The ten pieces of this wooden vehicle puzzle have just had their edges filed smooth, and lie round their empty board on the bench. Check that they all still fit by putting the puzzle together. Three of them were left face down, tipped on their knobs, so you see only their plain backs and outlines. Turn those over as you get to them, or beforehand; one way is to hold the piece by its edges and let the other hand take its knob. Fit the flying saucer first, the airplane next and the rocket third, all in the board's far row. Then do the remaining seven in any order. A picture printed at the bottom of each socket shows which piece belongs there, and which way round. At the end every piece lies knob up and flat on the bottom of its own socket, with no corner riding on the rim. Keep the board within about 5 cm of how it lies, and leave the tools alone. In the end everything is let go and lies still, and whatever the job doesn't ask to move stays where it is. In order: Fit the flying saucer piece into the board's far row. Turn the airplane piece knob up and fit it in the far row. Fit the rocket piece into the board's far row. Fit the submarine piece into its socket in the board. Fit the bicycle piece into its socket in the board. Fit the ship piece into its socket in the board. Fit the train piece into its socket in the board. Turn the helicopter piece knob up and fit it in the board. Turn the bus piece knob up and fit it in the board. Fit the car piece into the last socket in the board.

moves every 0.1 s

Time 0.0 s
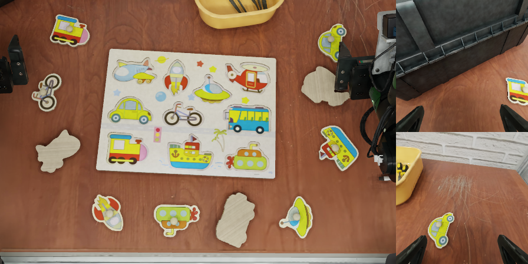C573 R577694354499542591599490506093 L418693355490542590599510506093

R495497490496494495460 L505496492495500496500
R491494481491488490460 L511493485490500491500
R480487459483472478460 L524485466477498483500
R470484441477459469477 L536480453465496475500
R463490427471447463486 L544492437453492473500
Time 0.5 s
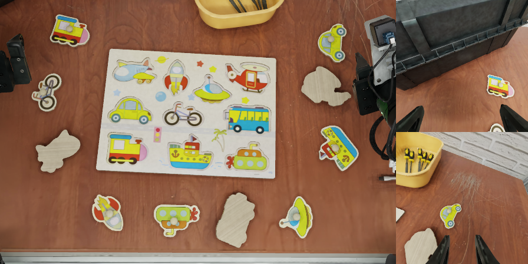C573 R573687346490551586594476525034 L423685350495552585600500506093

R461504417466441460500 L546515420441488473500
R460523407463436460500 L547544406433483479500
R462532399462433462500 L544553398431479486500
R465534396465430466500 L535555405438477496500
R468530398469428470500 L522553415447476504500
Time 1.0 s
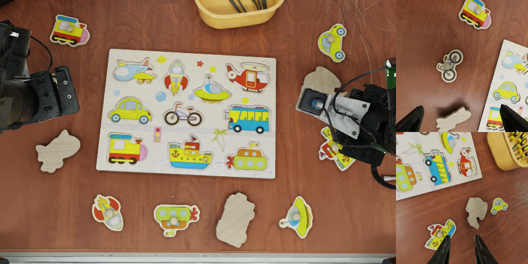C573 R556687317470586541524465591032 L446693324506595531596486525093

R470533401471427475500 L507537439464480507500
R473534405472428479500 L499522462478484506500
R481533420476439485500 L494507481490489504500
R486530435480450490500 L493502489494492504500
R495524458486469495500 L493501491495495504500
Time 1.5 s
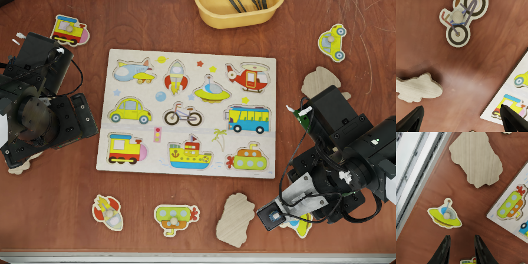C573 R545699290478598495448492585032 L449701314500599511592495539093

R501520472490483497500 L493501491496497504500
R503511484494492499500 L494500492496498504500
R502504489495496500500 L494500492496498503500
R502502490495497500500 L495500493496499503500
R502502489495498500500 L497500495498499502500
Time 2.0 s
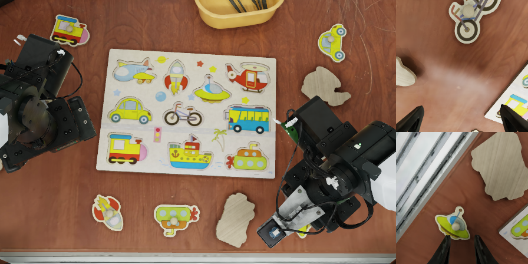C573 R544704286482598489437497578032 L447701312497600507591499541093

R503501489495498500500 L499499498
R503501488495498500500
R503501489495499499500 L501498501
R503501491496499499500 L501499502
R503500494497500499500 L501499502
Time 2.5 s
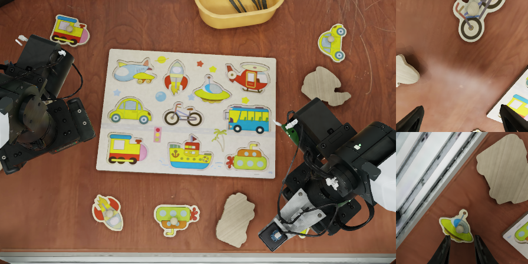C573 R544704284481597485436499577032 L447701311496600507591501542093

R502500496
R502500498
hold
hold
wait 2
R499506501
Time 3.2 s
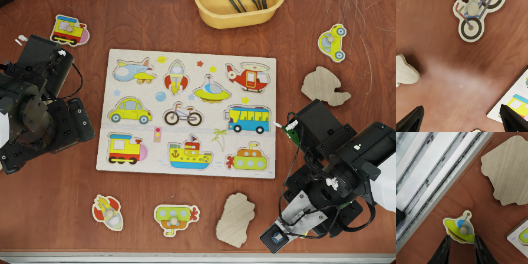C573 R545704283482597484436501577032 L447701311496600507591501542093

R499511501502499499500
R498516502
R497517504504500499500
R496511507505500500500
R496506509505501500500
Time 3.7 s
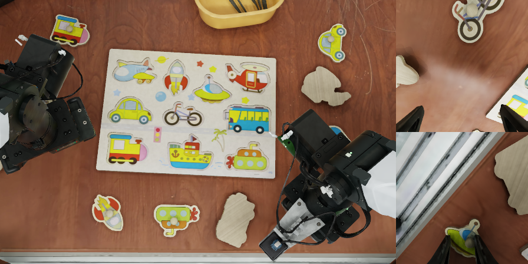C573 R545709281484597482434503575032 L447701312497600507591500542093

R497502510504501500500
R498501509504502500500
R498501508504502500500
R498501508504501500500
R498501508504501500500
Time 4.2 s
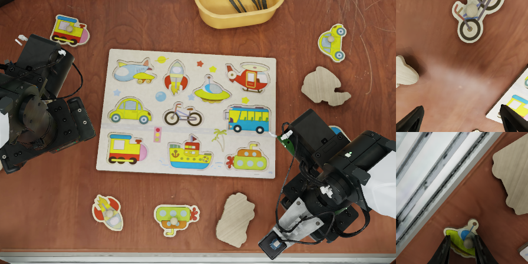C573 R545709282483597483435502576031 L447701312497600507591500542093

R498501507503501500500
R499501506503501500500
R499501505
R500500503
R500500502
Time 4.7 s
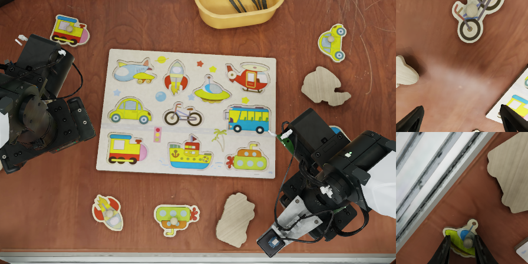C573 R545709283483597484435501576031 L447701312497600507591500542093

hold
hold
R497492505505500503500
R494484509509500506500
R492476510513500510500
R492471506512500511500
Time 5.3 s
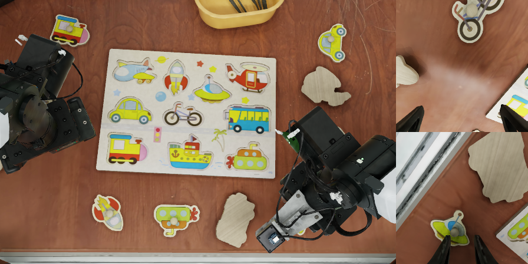C573 R543705288477597498436486576031 L447701312497600507591500542093

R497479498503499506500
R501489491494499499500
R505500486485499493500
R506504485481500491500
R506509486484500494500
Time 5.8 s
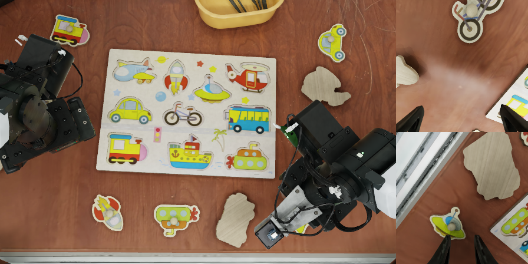C573 R543704288481598494436492576031 L447701312497600507591500542093

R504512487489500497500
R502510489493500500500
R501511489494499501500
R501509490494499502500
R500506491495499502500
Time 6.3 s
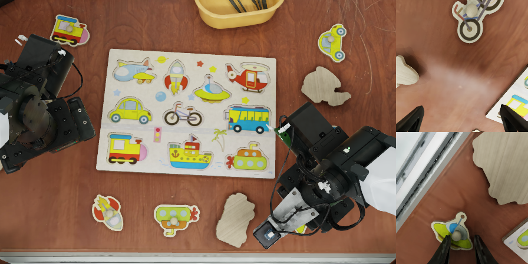C573 R544709287484598491436497577031 L447701312497600507591500542093

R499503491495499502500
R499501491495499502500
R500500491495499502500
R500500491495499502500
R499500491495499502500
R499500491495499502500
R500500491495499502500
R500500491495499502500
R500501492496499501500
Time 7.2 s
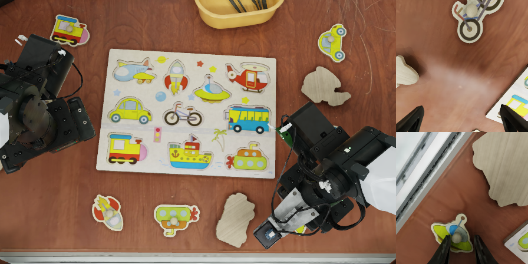C573 R544709287482598489436497577031 L447701312497600507591500542093

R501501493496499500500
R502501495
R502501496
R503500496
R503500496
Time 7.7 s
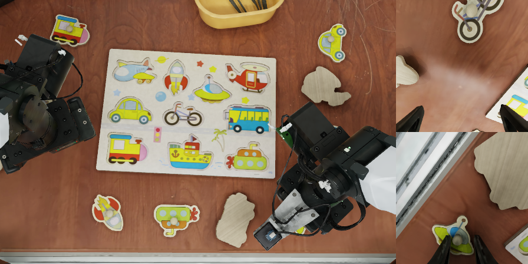C573 R543709286481597487435497576031 L447701312497600507591500542093

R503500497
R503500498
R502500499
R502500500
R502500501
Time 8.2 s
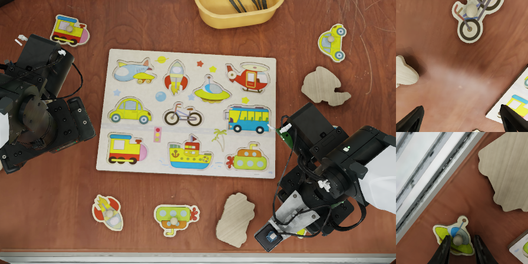C573 R543709285481597485435499576031 L447701312497600507591500542093

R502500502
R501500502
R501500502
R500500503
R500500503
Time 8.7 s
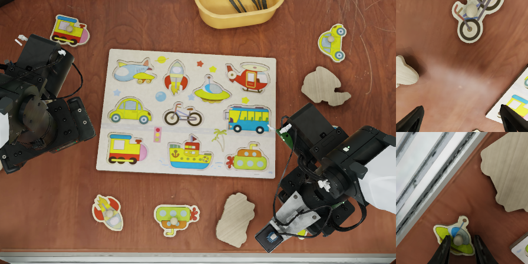C573 R544709284482597484435500576031 L447701312497600507591500542093

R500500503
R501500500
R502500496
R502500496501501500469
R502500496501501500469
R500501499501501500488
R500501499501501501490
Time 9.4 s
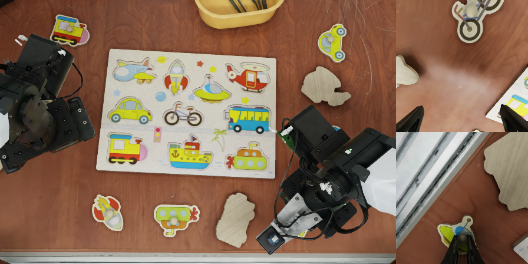C573 R545709284483597485435500576011 L447701312497600507591500542093

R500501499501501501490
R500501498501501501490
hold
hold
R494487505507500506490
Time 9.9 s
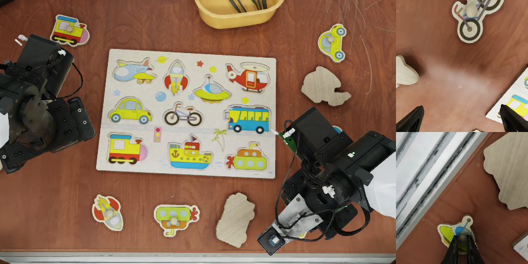C573 R545709284482597486436499577011 L447701312497600507591500542093

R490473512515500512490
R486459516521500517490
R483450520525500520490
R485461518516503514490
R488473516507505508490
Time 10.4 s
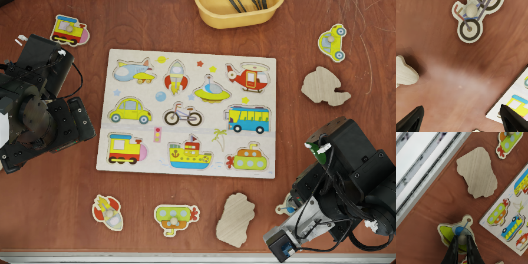C573 R542697287466594509439471574011 L447701312497600507591500542093

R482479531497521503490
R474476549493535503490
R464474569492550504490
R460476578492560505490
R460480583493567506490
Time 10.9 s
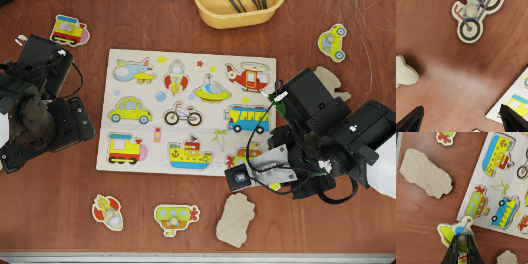C573 R534695303476597507478487597011 L447701312497600507591500542093

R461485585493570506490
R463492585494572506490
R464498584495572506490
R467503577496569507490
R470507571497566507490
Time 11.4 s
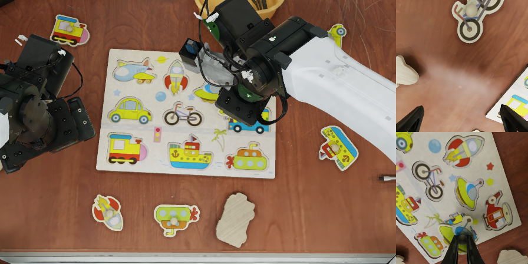C573 R520697329486598513550496587011 L447701312497600507591500542093

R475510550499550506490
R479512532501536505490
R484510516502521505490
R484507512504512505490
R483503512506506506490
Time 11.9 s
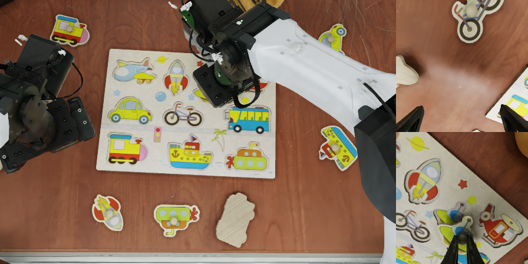C573 R515705337491599513582499557011 L447701312497600507591500542093

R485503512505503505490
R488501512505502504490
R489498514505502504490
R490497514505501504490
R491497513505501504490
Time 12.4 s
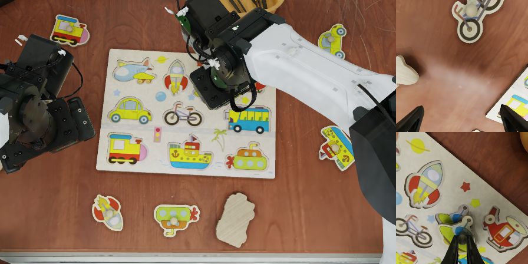C573 R514706337491599515583499555011 L447701312497600507591500542093

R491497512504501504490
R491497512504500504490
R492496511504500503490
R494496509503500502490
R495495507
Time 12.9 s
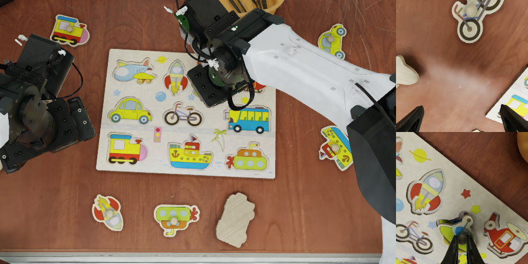C573 R513706339489598517584500555011 L447701312497600507591500542093

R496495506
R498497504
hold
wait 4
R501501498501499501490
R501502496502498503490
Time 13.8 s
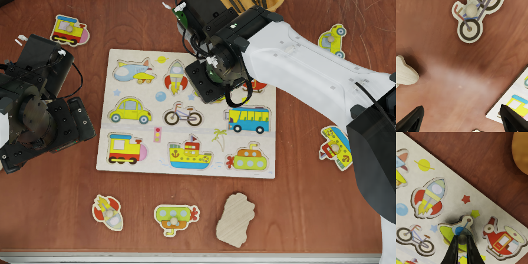C573 R511706341488597519584500555011 L447701312497600507591500542093

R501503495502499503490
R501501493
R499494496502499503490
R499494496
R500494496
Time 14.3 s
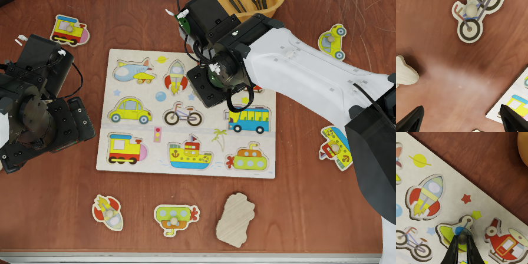C573 R512708340487597519584500555011 L447701312497600507591500542093

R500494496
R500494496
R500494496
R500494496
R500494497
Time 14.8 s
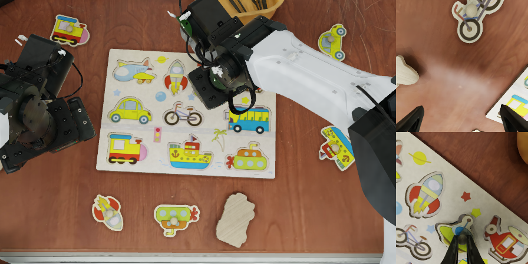C573 R513708339487597520584500555011 L447701312497600507591500542093

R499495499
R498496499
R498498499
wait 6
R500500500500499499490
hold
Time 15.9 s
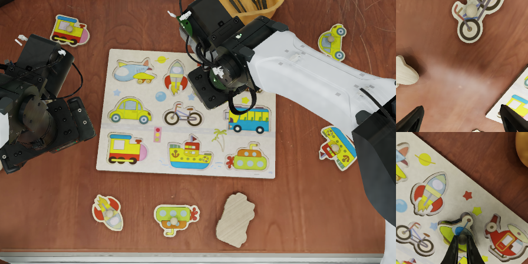C573 R512706339486597520583500556011 L447701312497600507591500542093

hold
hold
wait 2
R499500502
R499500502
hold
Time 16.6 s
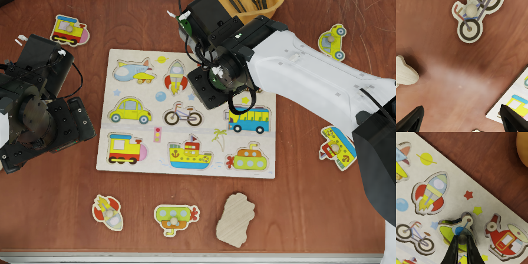C573 R512706339486597520583500556011 L447701312497600507591500542093

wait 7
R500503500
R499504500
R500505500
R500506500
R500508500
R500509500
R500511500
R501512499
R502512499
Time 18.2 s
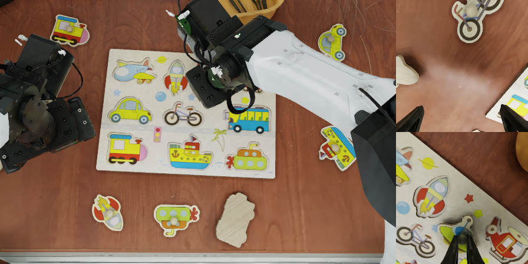C573 R511706340485597521583500556011 L447701312497600507591500542093

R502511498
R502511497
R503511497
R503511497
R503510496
